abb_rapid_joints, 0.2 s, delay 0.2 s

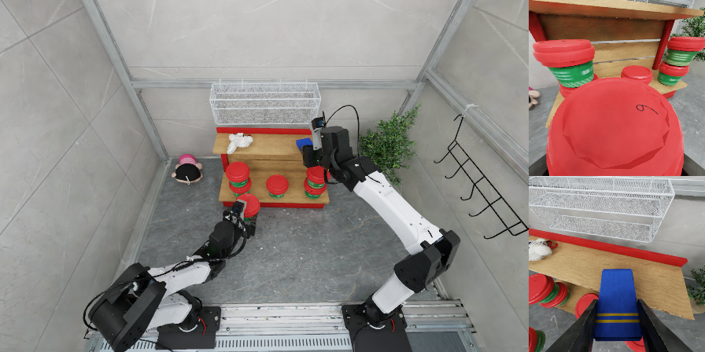R joints 28 96 101 -34 13 6, 452 -102 347, 86 21 -46, 25 -97 1, 49. L joints -36 72 19 42 -13 -2, 318 121 158, 90 -38 -20, -39 -92 -1, 76. Camera -118 64 879, 64 -1 -77, -1 -100 0
T_ROB_R: MoveAbsJ [28.2,95.8,101.0,-33.7,12.8,6.0], vmax, fine, tool0;
T_ROB_R: g_MoveTo 49.2;
T_ROB_L: MoveAbsJ [-36.1,71.9,18.5,41.8,-13.0,-1.7], vmax, fine, tool0;
T_ROB_L: g_MoveTo 76.4;

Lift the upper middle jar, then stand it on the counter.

T_ROB_R: MoveAbsJ [27.1,104.4,103.9,-26.4,15.3,7.8], vmax, fine, tool0;
T_ROB_R: g_MoveTo 5.7;
T_ROB_L: MoveAbsJ [-36.0,73.3,18.8,43.7,-13.9,-1.7], vmax, fine, tool0;
T_ROB_L: g_MoveTo 35.4;
